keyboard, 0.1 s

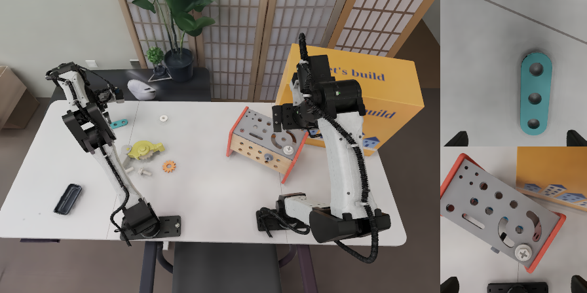R 201 562 408, -1 91 42, 100 -1 5, 94. L -471 800 626, 15 98 12, 37 6 -93, 81. Camera 862, -1 86 51, 100 1 0

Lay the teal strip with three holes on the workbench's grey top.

L> f1 x1
